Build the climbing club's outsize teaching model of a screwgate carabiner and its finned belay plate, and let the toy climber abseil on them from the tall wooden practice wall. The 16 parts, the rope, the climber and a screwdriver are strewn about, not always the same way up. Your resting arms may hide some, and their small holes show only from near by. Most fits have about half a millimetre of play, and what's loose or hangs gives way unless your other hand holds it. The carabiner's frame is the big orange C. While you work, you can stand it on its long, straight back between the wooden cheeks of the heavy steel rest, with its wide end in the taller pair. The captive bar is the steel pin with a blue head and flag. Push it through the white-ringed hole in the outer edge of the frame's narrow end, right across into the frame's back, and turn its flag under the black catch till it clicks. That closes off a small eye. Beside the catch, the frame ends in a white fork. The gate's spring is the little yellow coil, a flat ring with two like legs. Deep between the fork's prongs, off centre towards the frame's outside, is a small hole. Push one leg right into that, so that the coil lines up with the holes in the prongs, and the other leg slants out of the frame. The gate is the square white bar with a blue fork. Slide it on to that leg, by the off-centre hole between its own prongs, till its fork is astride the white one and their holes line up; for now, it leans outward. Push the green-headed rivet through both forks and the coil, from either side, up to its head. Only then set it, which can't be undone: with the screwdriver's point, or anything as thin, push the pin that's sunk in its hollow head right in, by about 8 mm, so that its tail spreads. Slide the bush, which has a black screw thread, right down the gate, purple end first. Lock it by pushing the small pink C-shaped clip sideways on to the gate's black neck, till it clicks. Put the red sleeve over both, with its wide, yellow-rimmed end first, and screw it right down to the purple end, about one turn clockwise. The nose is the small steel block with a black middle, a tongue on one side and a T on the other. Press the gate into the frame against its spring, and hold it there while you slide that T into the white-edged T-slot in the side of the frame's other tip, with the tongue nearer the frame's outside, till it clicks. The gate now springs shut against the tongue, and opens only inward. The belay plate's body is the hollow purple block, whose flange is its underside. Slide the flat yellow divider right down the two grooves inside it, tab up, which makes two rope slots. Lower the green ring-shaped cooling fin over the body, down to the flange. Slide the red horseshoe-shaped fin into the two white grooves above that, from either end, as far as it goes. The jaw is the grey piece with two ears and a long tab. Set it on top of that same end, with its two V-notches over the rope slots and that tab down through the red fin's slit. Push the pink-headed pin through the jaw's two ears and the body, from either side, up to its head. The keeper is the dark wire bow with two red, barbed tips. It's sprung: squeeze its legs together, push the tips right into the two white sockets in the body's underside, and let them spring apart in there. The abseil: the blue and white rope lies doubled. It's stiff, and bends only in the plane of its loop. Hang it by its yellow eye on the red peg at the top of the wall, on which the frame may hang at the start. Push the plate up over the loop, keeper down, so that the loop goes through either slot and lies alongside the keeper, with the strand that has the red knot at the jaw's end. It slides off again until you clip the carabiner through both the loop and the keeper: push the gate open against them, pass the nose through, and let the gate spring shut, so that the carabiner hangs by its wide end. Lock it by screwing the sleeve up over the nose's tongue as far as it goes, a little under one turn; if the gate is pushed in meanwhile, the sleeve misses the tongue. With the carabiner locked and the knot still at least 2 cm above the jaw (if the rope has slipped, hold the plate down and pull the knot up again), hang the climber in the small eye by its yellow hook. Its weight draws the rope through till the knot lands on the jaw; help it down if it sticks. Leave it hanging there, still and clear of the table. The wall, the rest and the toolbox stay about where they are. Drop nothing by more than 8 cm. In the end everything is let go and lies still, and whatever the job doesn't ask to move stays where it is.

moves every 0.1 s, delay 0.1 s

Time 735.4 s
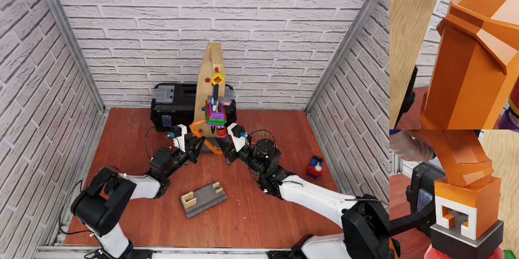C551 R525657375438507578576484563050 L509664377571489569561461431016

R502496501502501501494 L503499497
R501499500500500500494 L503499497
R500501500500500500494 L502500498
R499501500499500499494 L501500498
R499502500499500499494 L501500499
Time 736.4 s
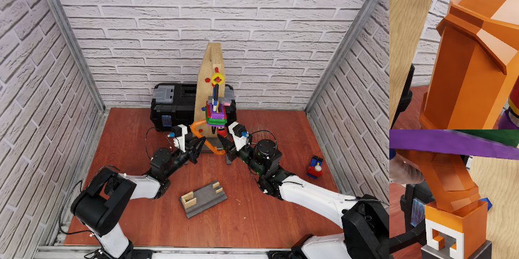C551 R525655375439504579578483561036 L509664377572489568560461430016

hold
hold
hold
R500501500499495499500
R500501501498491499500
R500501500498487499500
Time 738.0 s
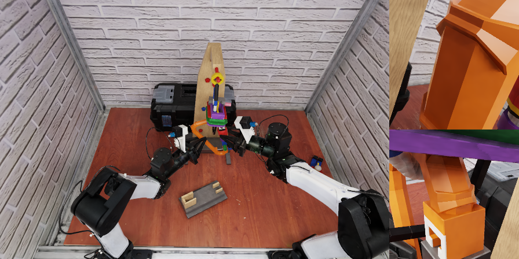C551 R526655375414511550549491587036 L510664376573489568559461430016

R496502497499482500500
R496502497498482499500
R496502496498482499500
R497502496498481500500
R497502495498481500500
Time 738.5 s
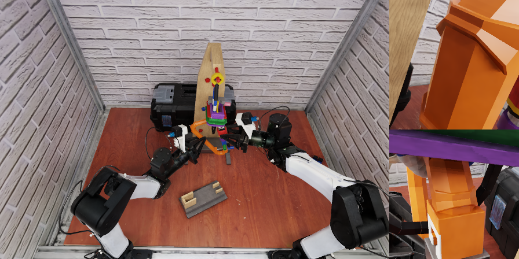C551 R526655376406513533532494595036 L510664377572489568559460430016

R497502494498481500500
R498502494498481500500
R498503493497480500500
R500500500500500500500 L501499498
R500500500500500500500 L502500498
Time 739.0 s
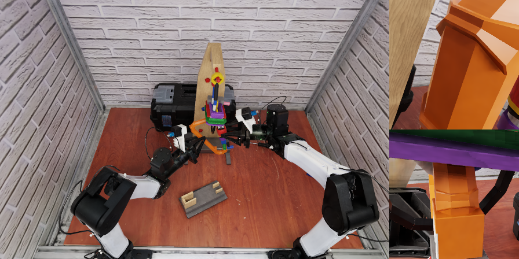C551 R525654376402515515515497599036 L509664377571489569560460431016

L502500497
R501499502
hold
hold
hold
R499500502501500500524
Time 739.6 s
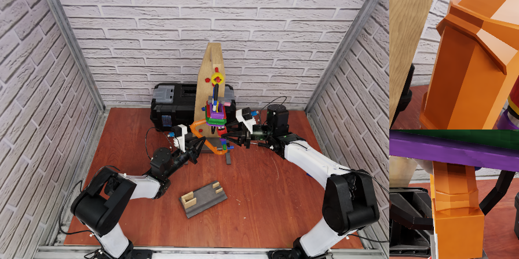C551 R525655376402515515515497599036 L509664377572489568560460430016

R499500502501500500524
R500500501500500500514
L498499502
L498500502
L498500502
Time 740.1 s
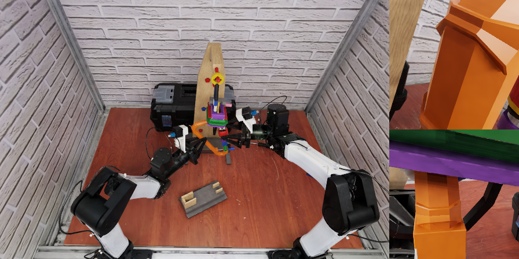C551 R525654376402515516516497599059 L510664376574489567558461429016

L498500502
L498500502
L498500502
hold
hold
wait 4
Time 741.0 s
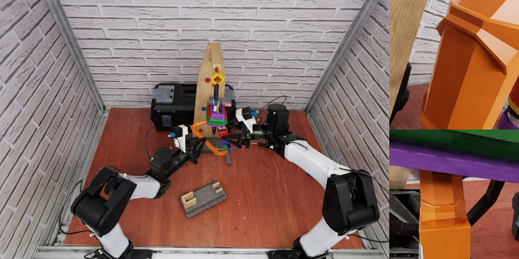C551 R525654376402515516516497599059 L510664376573489567559461429016

R514499498 L498499500500500502490
R529497495 L497499501500500504490
R536495494 L496498501500500505490
R540498490500505498522 L496498501501500507490
R538499485500509497522 L494498502501500507490
R530500483500509497512 L495498502501501507490
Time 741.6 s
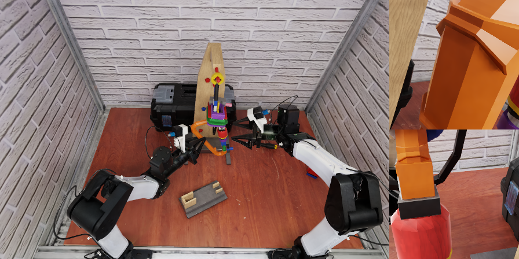C551 R537656377403516520521500598075 L509664376573492568561463430016

R531509485498513495500 L496497502501501507490
R533517490496518493500 L497497501501502508490
R539524491494524492500 L497496502501502509490
R542524493495526492500 L496496502501502510490
R542523494495527493500 L497496503501502511490
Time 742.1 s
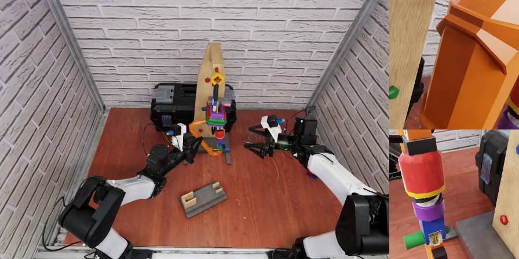C551 R550660372410523538539502592081 L506663376572497569564468431016

R543523496495528493500 L497496503501502511490
R543523497495529494500 L497496503501503511490
R544521498496529494500 L497497503501503511490
R544520498497529495500 L499498502500503508490
R545520498497529495500 L501499501500503505490
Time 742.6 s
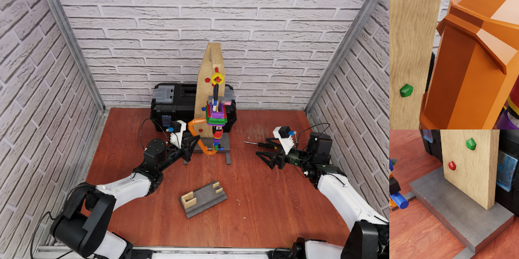C551 R566669369429533562567505574081 L504662377572504569568476431016

R545520497498530495500 L503500500499503503490
R546520498498530495500 L503500501499503503490
R547520497499530496500 L503500501499503502490
R548519498499530497500 L503500501499503502490
R548519497500531497500 L502500501
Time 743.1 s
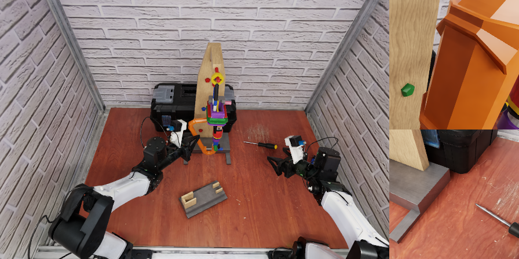C551 R582679367455541580588505547081 L504662377573506568568478430016

R548517497501531497500
R548515497502531497500
R549514497503531497500
R548512497503531497500
R548511496504530496500
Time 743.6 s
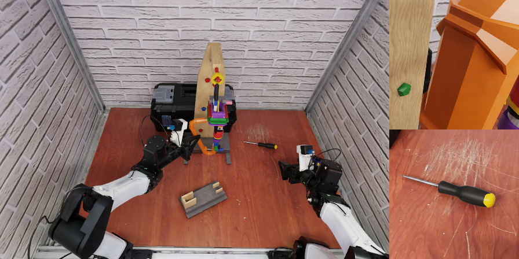C551 R597689364486546588599504514081 L504662377574507567566478429016

R544508496505528496500
R542507496505526497500
R537507496505523497500
R534505496505522497500
R531504496506520497500
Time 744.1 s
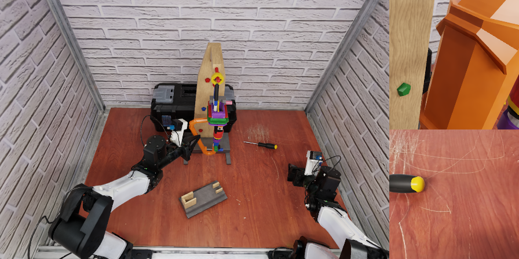C551 R610695363512547588599501486081 L504662377574507567566478429016

R530502496506519497500
R529502496506518498500
R528501496506517498500
R527501495506517497500
R526501495506517497500
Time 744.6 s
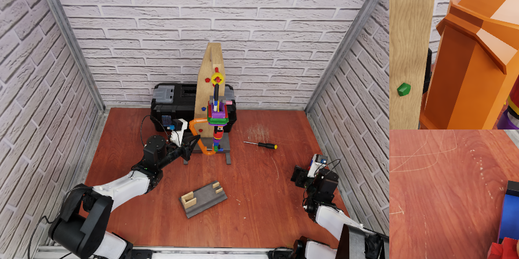C551 R618700362528546584595500468081 L504662377574507567566478429016

R521498495506513497500
R520496495506513497500
R519495495506512497500
R518498495505512497500
R514498494504510498500
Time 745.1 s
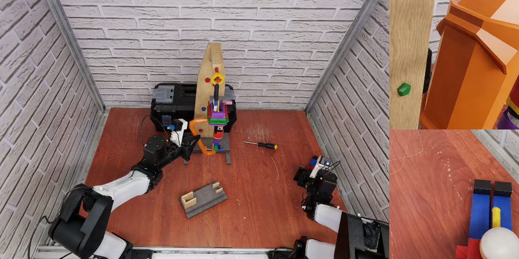C551 R624702361539544581590500457081 L504662377574507567566478429016

R514498494504509498500
R514497494505509498500
R515499494504509498500
R514500493504510498500
R512497494504509498500
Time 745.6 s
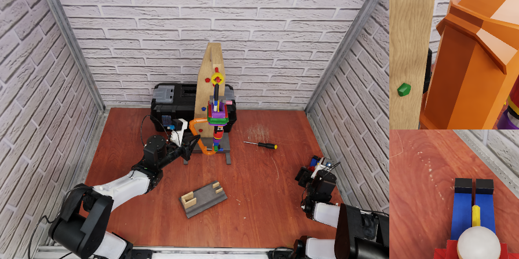C551 R627703361545543578587500450081 L504662377574507567566478429016

R510496494504507498500
R507495495504505498500
R506495495504504498500
R506496494503504498500
R505497494502504498500
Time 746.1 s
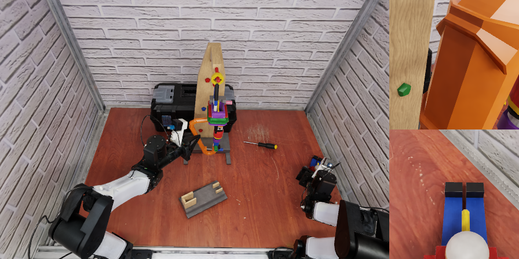C551 R629703360548542577585500447081 L504662377574507567566478429016

R504497495502504499500
R503496498502502499500
R502496499
R500497500
R500498500
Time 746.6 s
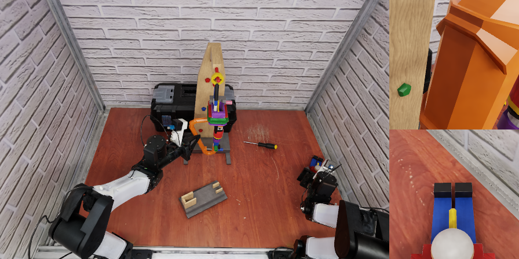C551 R630703359551540576583500445081 L504662377574507567566478429016

hold
hold
hold
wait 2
R502509507
R505516513500498500500
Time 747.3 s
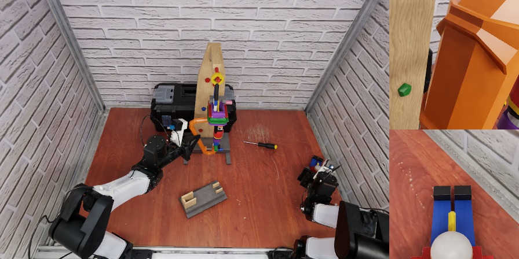C551 R630702359551539577583500444081 L504662377574507567567478429016

R506519515
R506512518
R506499521505497497500
R506497521505497497500
R505499516504498498500
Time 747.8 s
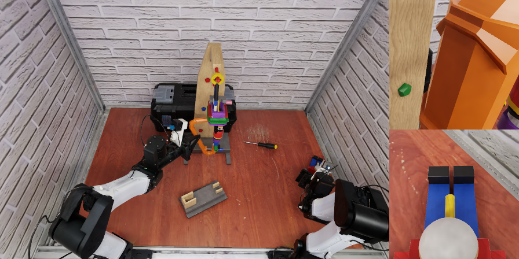C551 R632711362550543575583500445081 L504662377574507567567478429016

R504501514503498498500
R504502513502498499500
R504503513
R504504512
R503505511
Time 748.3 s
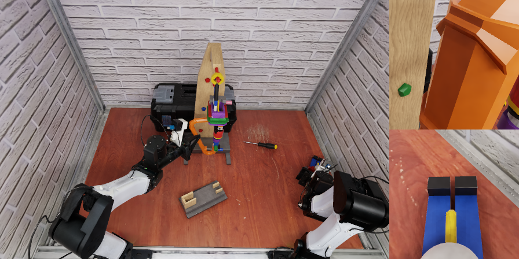C551 R634712365550540576584500445081 L504662377574507567567478429016

R501504508
R500502507
R500500506
R500501506
R500502506
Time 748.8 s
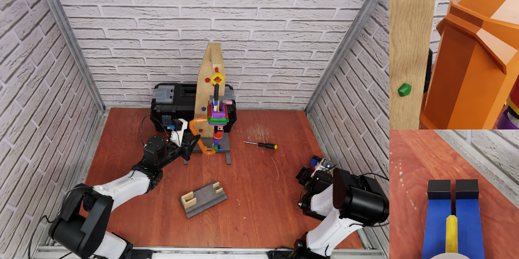C551 R634713366550540577584500445081 L504662377574507567567478429016

R500502506
R500502504
R499502502
hold
hold
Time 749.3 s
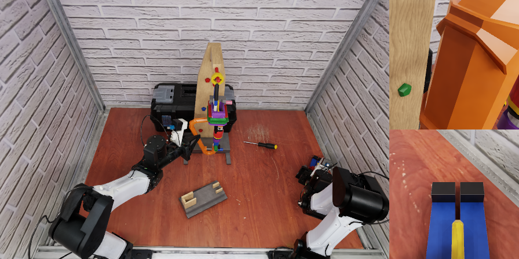C551 R634713367549540577584500446081 L504662377574507567567478429016

hold
R500499501500500500460
R500500500500500500460
R500500500500500500460
R500500500500500500460
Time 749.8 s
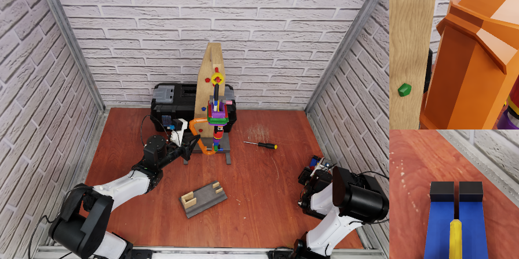C551 R635713367550540577584500446059 L504662377574507567567478429016

R500500500500500500460
R500500500500500500460
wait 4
R500482500
R500464500
R500446500
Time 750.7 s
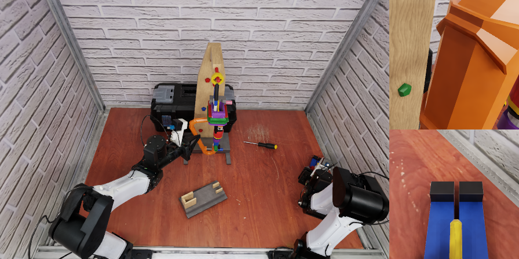C551 R634713367549542577584500446059 L504662377574507567567478429016

R501430503503500498490
R505435510508501496490
R508440516513501494490
R511444521517501492490
R512443523520501491490
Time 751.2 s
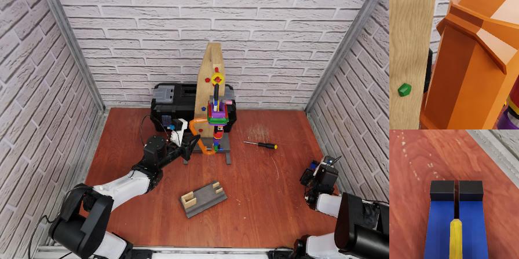C551 R632709361545556569585497447059 L504662377574507567567478429016

R511443523520501491490
R511443523520501491490
R511444523520501491490
R511446522520501492490
R510453520518501492490
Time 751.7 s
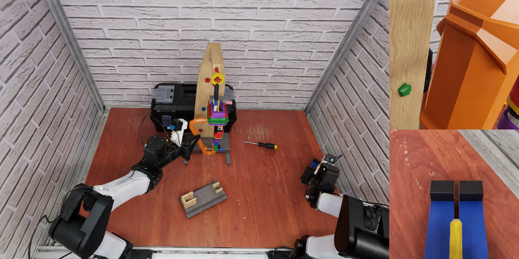C551 R632706363546554571585497447059 L504662377574507567567478429016

R508464515515501494490
R506474511512501495490
R505481508509501496490
R504483507508501497490
R503485506508501497490
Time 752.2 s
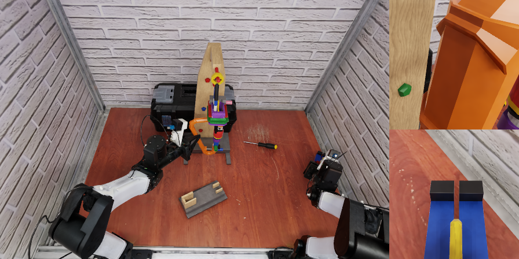C551 R634699366548547574585498447059 L504662377574507567567478429016

R502487505506500498490
R502490505505500498490
R501492504504500498490
R501492504504500498490
R486492503504497499490
R471493501504495499490
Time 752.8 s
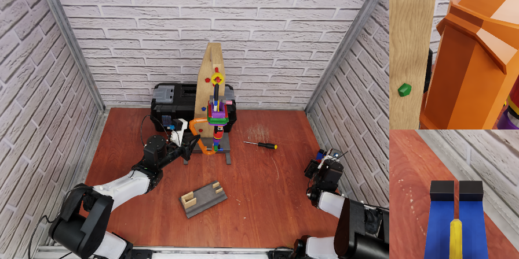C551 R634698366549544575584498446059 L504662377574507567567478429016

R457493500504493499490
R462497497503493500490
R465503494501495501490
R466509491499496501490
R462511488498497501490
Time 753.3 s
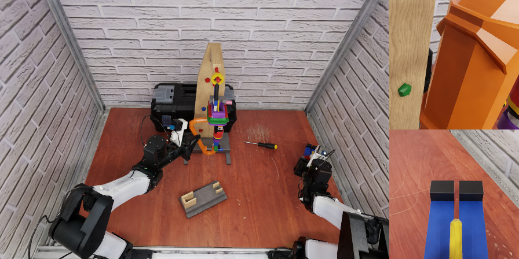C551 R620693369542538582589499455059 L504662377574507567567478429016

R468511489498497501490
R468511490498497501490
R469510489498498501490
R466511487498499500490
R474511488
